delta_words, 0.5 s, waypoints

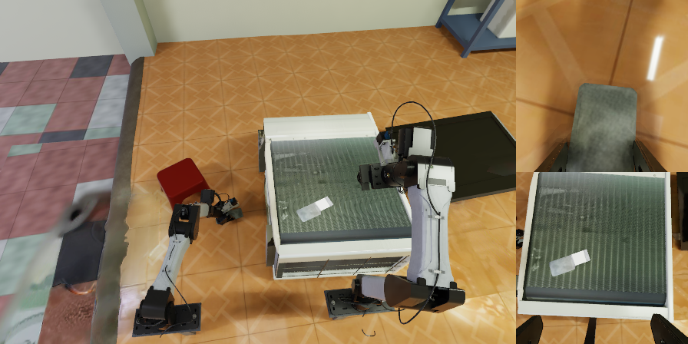R 323 666 433, -5 86 51, 99 0 11, 92. L -171 1305 624, 58 77 25, 40 0 -92, 56. Camera 1319, -2 83 56, 100 2 0

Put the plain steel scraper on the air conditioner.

R right 0 L right 1 up 58 near 18 tipnear 2 close 6
